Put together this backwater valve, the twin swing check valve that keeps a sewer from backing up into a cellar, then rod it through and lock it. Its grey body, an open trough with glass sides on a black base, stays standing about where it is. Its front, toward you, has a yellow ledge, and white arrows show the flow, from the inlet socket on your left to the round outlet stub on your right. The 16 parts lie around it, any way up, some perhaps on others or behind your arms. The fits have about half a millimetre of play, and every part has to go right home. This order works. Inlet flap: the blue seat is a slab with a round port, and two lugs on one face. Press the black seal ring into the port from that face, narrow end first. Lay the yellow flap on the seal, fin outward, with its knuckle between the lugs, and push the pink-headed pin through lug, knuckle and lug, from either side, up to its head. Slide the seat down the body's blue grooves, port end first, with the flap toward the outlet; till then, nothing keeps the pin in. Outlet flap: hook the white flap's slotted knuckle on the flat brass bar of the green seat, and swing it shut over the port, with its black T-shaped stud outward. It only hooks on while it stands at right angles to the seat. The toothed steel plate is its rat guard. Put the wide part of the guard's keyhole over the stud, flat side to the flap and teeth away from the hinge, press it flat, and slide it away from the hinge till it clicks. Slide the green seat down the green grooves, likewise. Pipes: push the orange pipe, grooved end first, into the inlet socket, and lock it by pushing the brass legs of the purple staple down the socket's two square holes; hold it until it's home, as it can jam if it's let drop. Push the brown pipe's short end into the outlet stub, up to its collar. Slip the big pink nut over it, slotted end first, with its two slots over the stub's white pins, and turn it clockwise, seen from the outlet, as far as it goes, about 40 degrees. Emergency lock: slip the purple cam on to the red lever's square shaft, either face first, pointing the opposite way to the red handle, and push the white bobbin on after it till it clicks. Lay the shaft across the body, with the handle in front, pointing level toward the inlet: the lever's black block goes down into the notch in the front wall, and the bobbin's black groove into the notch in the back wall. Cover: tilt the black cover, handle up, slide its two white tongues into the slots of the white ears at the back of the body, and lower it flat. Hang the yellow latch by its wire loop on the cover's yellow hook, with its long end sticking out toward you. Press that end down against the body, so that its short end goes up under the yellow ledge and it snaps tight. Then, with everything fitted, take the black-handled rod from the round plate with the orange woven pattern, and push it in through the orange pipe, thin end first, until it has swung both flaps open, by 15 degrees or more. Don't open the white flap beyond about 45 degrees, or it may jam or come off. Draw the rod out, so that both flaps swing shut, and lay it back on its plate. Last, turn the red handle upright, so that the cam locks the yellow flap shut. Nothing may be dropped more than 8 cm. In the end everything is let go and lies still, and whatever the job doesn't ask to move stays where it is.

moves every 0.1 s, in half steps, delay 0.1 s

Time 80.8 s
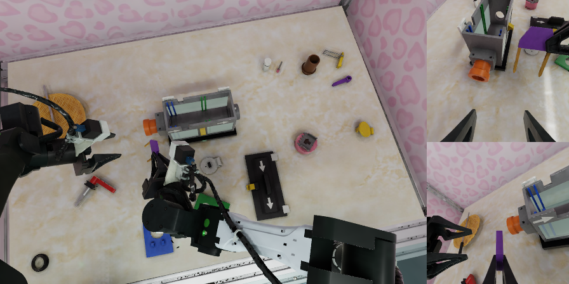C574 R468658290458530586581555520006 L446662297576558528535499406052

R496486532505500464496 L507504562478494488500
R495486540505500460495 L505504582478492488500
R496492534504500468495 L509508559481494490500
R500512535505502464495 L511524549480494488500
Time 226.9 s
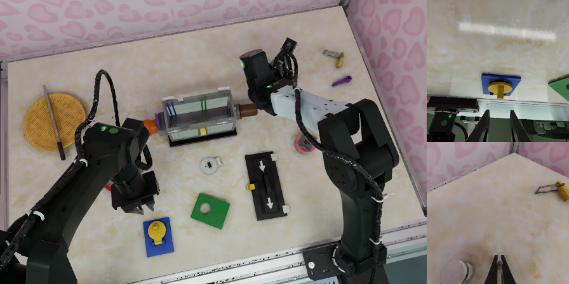C574 R557685362548553570584496445004 L463677258514588455596500529023

R435420443509492526498 L484490511493462507500
R437438433507492528498 L483488513493462507500
R454454451506494521498 L488490508493470507500
R456452453506496523498 L488492508491470506500
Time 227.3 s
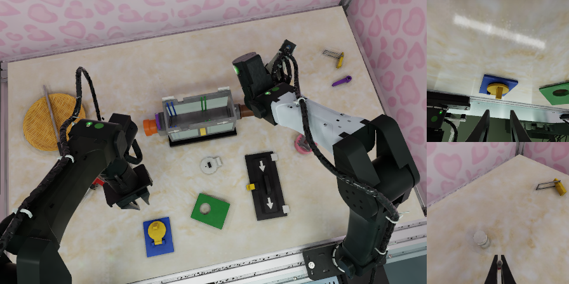C574 R548674352539556573586507449004 L460676262520588458588503547023

R452446450507496526498 L486492508491468504500
R444440439507494528498 L483492513491464504500
R452444452508496524498 L486492508493472505500
R452444452508496524498 L488490510493472505500
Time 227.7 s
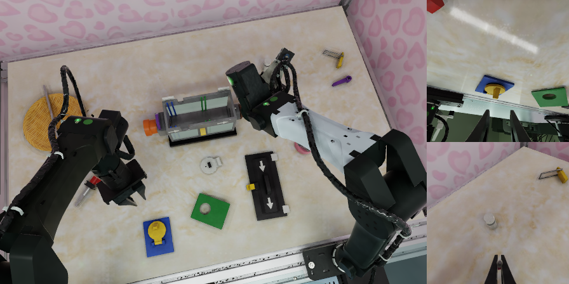C574 R541670344532558575586515452004 L458675264524588459581505559023

R453448446505496525498 L488490510493470505500
R447448433505494527498 L483490513493464505500
R455450447506496523498 L486492508493470505500
R457448449506496523498 L488492510493470505500
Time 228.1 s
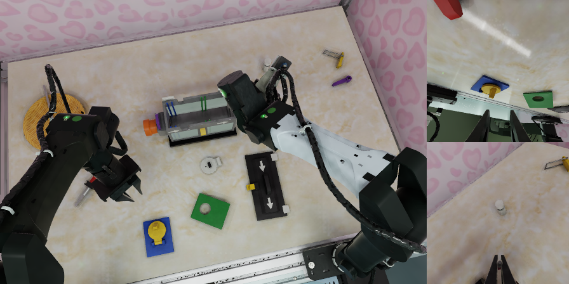C574 R534664336524560577586524454004 L455674267528588462572507569023

R457450445505496525498 L490492512493468505500
R449448434505494527498 L485490517493464505500
R459452448506496523498 L486494512493470503500
R459450450506496523498 L488494512493470503500
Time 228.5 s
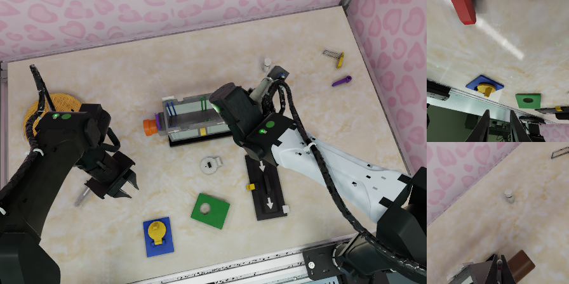C574 R527659328515560578584534458004 L453673269531588465562509578023

R459452446504498523498 L488492512493468503500
R452448432503496525498 L487492518493464505500
R459454446504496521498 L487494516495470503500
R459454448504496523498 L487494516495470503500
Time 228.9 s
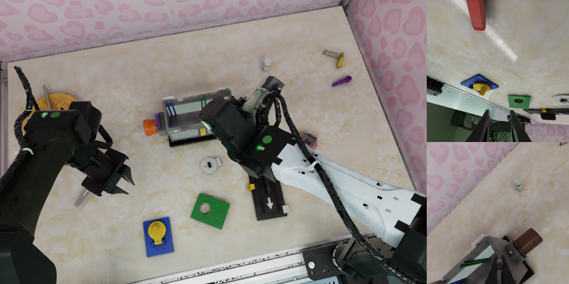C574 R521655321508560579582541460004 L451672271534588468552511585023

R457458445505498525498 L487494518495468503500
R447456435505496529498 L483492523495464505500
R457458447506496523498 L488494520497470504500
R458468453505498525498 L488496520497470504500
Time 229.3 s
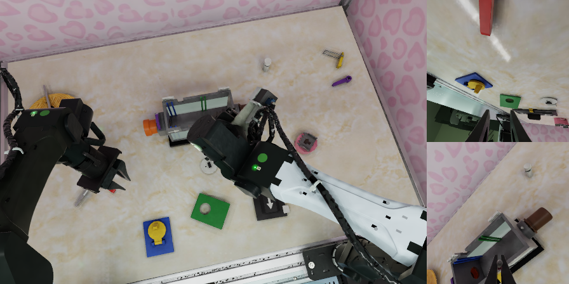C574 R512651313499560580579550463004 L449671274537588471540513591023

R452478454505498527498 L486496520497468504500
R435484447506494534498 L483494525497462504500
R448480462507496528498 L486494522499470504500
R444488471508498532498 L487494524499470504500
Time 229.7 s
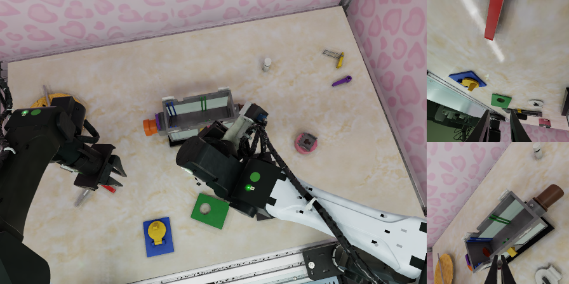C574 R503651303489559580574559467004 L447671276539589475525516595023

R437498476510498534498 L487492524499468504500
R420512469509494538498 L482490529499462504500
R433510475509496530498 L485494524500470502500
R432514481509496530498 L485492524500470502500
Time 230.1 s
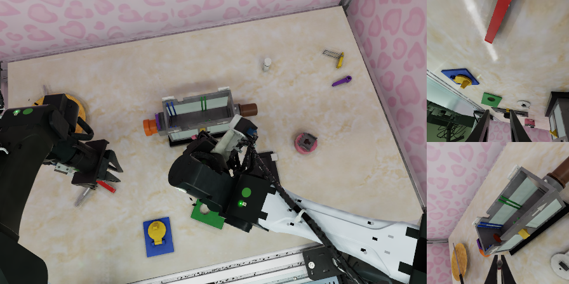C574 R495653298479556580567568470004 L445670279540589479512518598023

R428514483508496534498 L485492526499468504500
R417522476507494538498 L482490529501462504500
R433514479507496530498 L485492526502470502500
R431512479506494532498 L490494519502478502500
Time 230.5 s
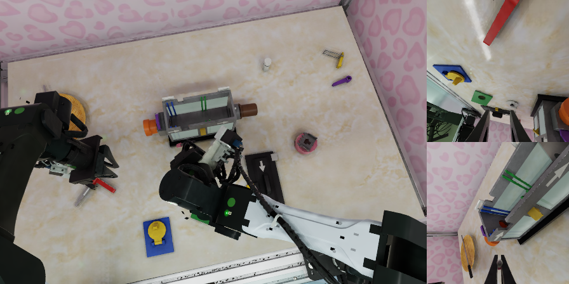C574 R486659295471552580559576473004 L443669281541590483498519598023

R424510480508494536498 L495492513502488500500
R413520474509492538498 L498492512504492501500
R431516477506494532498 L498492510504494499500
R429512475506494534498 L497494507502494498500
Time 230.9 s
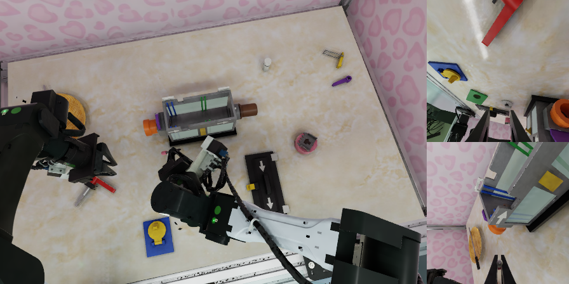C574 R476665292463547580551583476004 L442669282541590485493519598023

R425504476507494538498 L497494506502494498500
R414510472509492540498 L497496506
R429504477506494534498 L499496504
R430490481506494536498 L500496502
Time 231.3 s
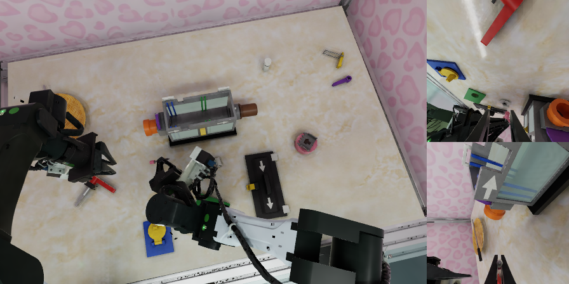C574 R469672288456542580544587478004 L442669283542590486491519598023

R429472487507496538498
R428474484507496538498
R436482482506494532498
R452482483505496525498
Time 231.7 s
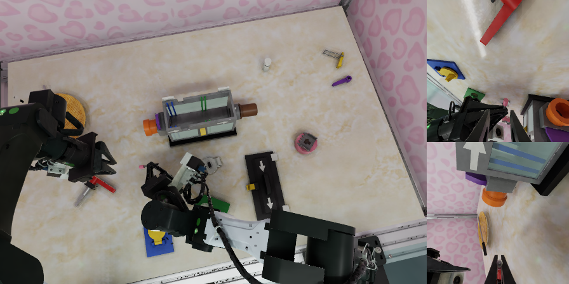C574 R461676286450536579535592480004 L442669283542590487491519598023

R457476488506496523498
R457472490504498523498
R457474488504498521498
R460478486505496519498
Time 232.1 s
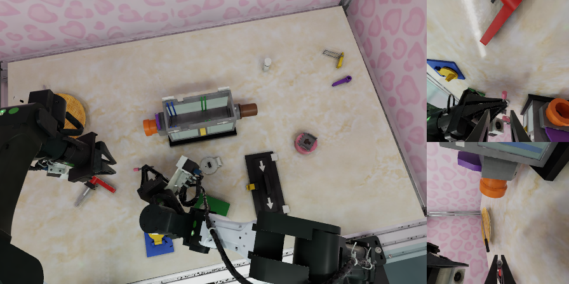C574 R458678285447532579530594482004 L441669283542590487490519598023

R464482487505496519498
R466484488505496517498
R467480490503498517498
R472476489503498515498
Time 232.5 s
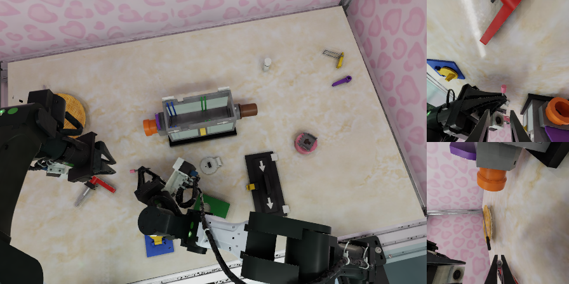C574 R455679284445530578527595483004 L441668283542590487490518598023

R475472491503498515498
R477474492504498513498
R479476492504498511498
R479478492502498511498
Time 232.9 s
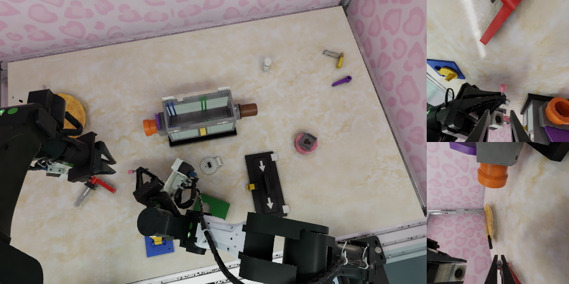C574 R454679284445529578525595483004 L441668283542590487490518598023

R483480493502498509498
R491486496
R496494499
hold
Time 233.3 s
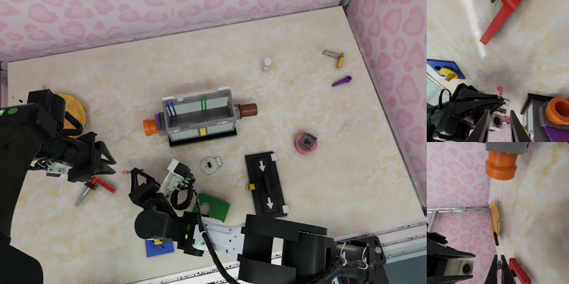C574 R451676283443525578521597484004 L441668283542590487490518598023

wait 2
L509514498500502502500
L515524497500504502500
L515526497
L516532491
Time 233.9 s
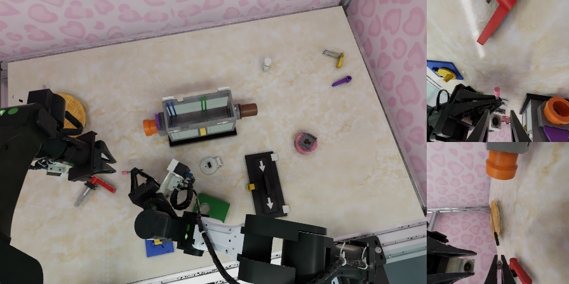C574 R451676283442525578520597484004 L441669284542590488490517598023

L516534489
L516534489496502501500
L512526490
L512524492
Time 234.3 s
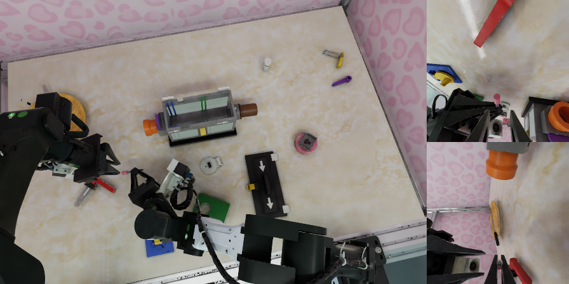C574 R451676283442525578520597484004 L443672283541590488492517598023

L512528490
L512526488
L514526488
L514528488
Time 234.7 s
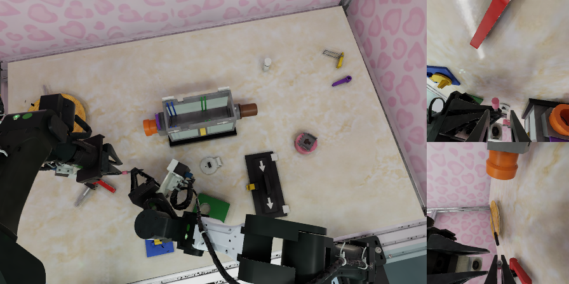C574 R451676283442525578520597484004 L444674284541590489493516598023

L512526488
L510522488
L508518489
L508518487
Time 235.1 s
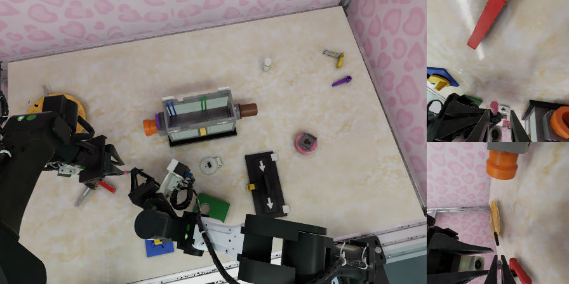C574 R451676283442525578520597484004 L444675284541591489492515599023

L508514489
L503510493
L500506498
L498506498
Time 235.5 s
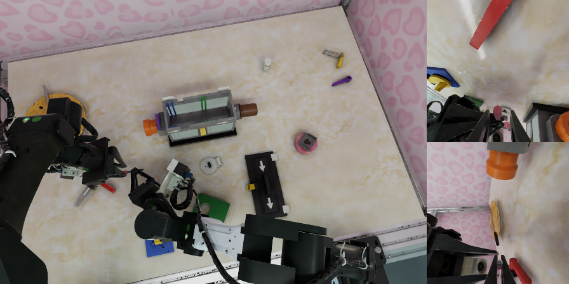C574 R451676283442525578520597484004 L446676282541590487492517598023

L498504498
L498504498
L500504498
L498504498
L498504498
L500504498
L500504498
L500504498
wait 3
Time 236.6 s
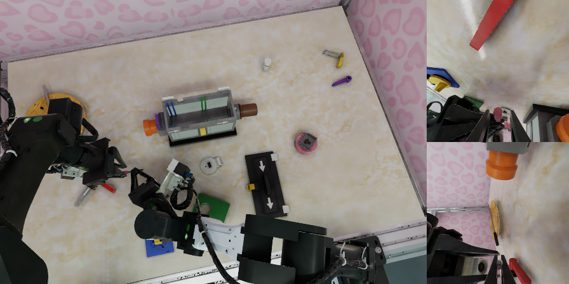C574 R451676283443525578521597484004 L446677282541590487492518598023

hold
L500500500500500500478
L500500500500500500478
L498500500502500500492
L498500502502500500493
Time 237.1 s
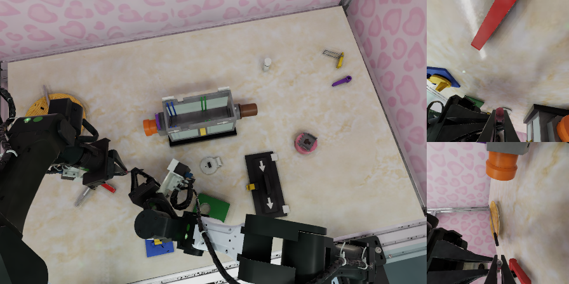C574 R451676283443525578521596484004 L446677282541590486492518598008

L498500502502500500493
L498500502502500500493
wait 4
R500498500500500502514
R500498500500500502511
R500498500500500502507
L502496500
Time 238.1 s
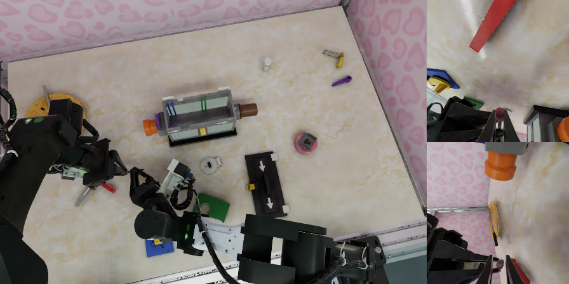C574 R451676283443525578521596484014 L446678282541590487492518598008

R505496493 L502494500
R511494486 L502494500
R519492475 L500494500
R526490468 L502496500
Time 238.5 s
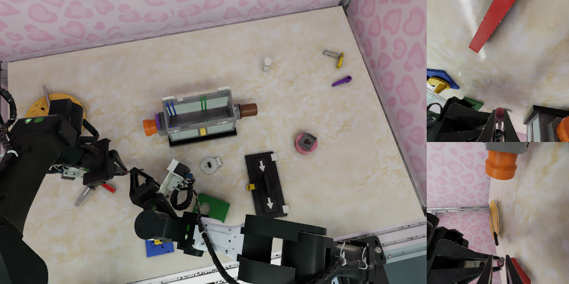C574 R451676282443525578521596484014 L445678282541590487492518598008

R526480468 L502496500
R526476472 L502496502
R517476483 L501496504
R518474491499504504500 L502496502
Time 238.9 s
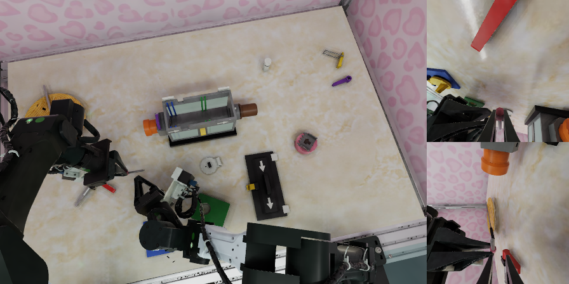C574 R454677277442526577523596485014 L446678282541590486493518598008

R518476491499504504500 L502496502
R521476488 L499496504
R521476484 L499496504
R519476483 L502496502
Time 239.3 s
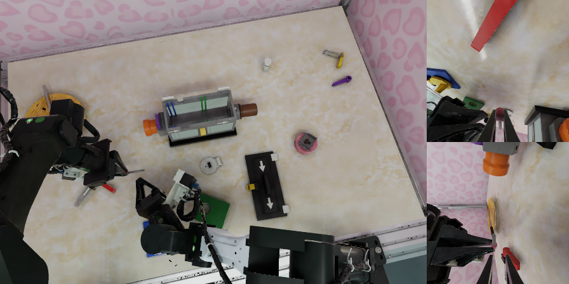C574 R455676275442526578523596485014 L446678282541590486493518598008

R516476491499504506500 L502496502
R513478496499504506500 L500496502
R513480498 L500496502
R512482500 L502496502
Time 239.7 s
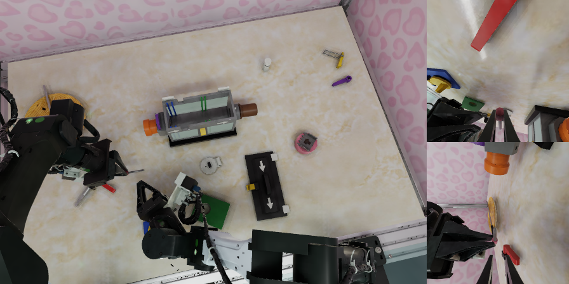C574 R456676274443526578523596485014 L446678282541590486493518598008

R510482500
R511480498
R508482499
R504488499
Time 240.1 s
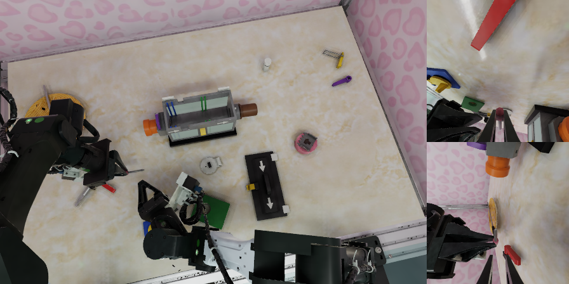C574 R457674274443525578522596485014 L446677282541590487493518598008

hold
R502504498
R500504498
hold
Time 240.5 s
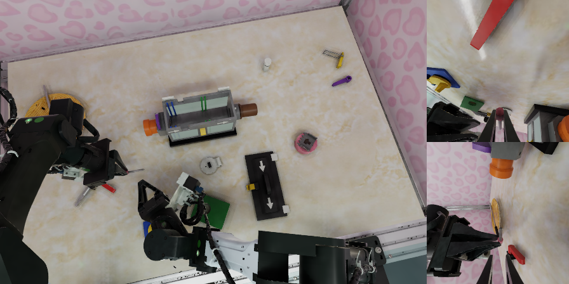C574 R457673274443525578520597484014 L446677282541590487493518598008

hold
hold
R503504494496490487487
R506506487492482476487
R512508470488474465500
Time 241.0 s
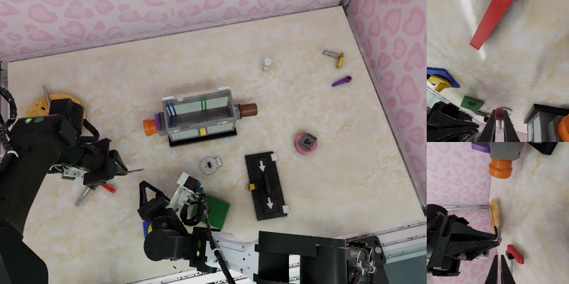C574 R458673273443526578522596484001 L446677282541590487493518598008

R512510456485468459500
R522524437484466452500
R529540420485464448500
R537550411484462444500
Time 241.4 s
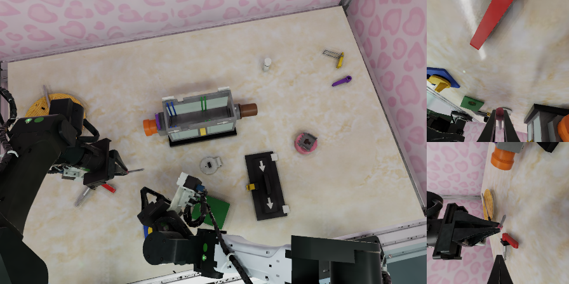C574 R460669268438538569536591482000 L446677282541590487493518598008

R541550410484462444500
R538544428485466448500 L500502469497500504493
R536540440488470453500 L501502439495500505493
R532538449490472457500 L502504413492500509493
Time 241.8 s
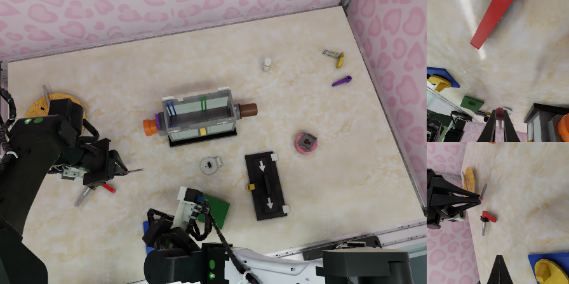C574 R464672255438555556556581483000 L446676281541590488492517598008

R525530452489472459500 L500510402490498510493
R521518451489472463500 L496516404490498512493
R515508452488474467500 L496520404489498514493
R517506450488474467500 L494520403489500514493
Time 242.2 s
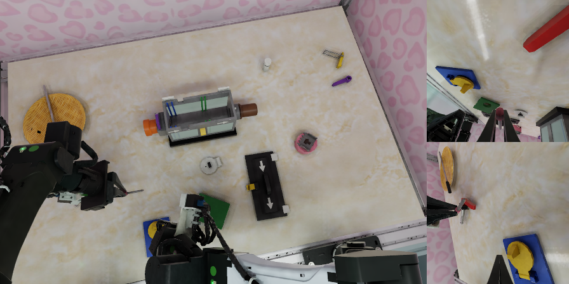C574 R469676249443568546571569486000 L447675266539591486490519598008

R519510451488474465500 L494520403489500514493
R523512451488474465500 L494520403489500514493
R525512452488472465500 L494526401487498514493
R526512450488472465500 L494532401487498516493
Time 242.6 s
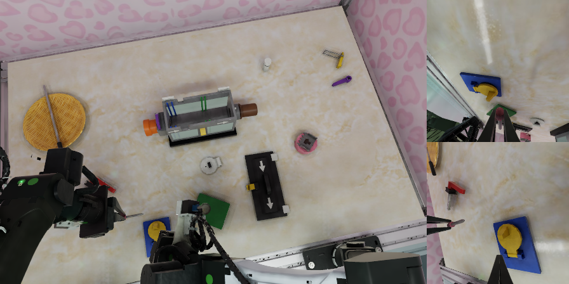C574 R471677242449577537581558491000 L447675252535592485489520597008

R525508452490474468500 L493534405487498516493
R519506463491480474500 L492530431488500512493
R521510465491480474500 L491540451490500510493
R522512468491480472500 L490550464490500508493
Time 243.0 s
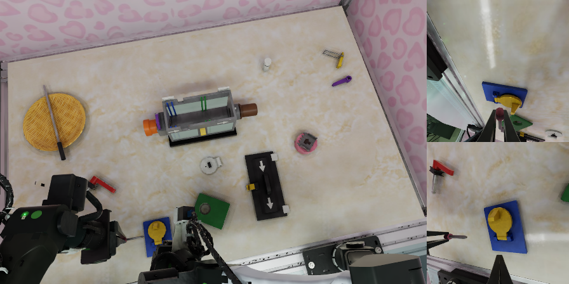C574 R473677236454584530587549497000 L448677240531593483487522597008

R521512465491480472500 L490556464488500508493
R521516465493482474500 L491550470490500508493
R519522475494486479500 L491538480495502507493
R517526483495490481500 L493538482493502507493
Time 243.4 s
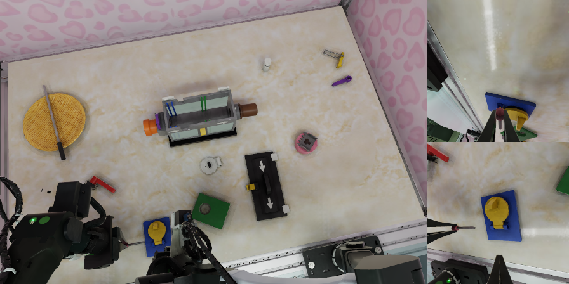C574 R475675232458588524590543501000 L448682237530594482486523596008

R512524490497492485500 L493536484493502507493
R508520491496494487500 L493538482491502506493
R506520491496494487500 L491540480491502504493
R505520493496494487500 L491540480491502504493
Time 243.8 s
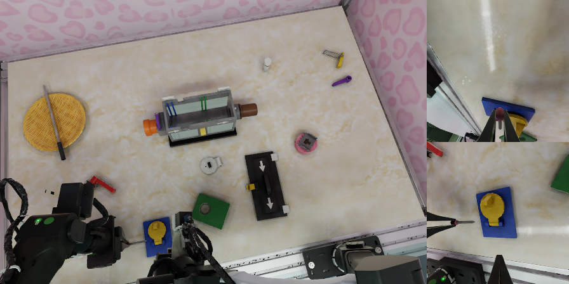C574 R476676232461589523592540502000 L448685237530594483486522597008

R505518495498496489500 L491538480491502504493
R507516497498496491500 L493532480491502504493
R506508499 L493526480491502504493
L494522479489502504493
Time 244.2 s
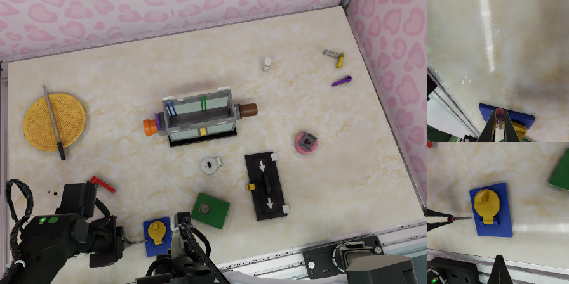C574 R477678231464591521593535504000 L448688238530594483486522597008

L494520477489502504493
R497498504 L492520476489502504493
R497498504 L494516479491502504493
L494510487495502503493
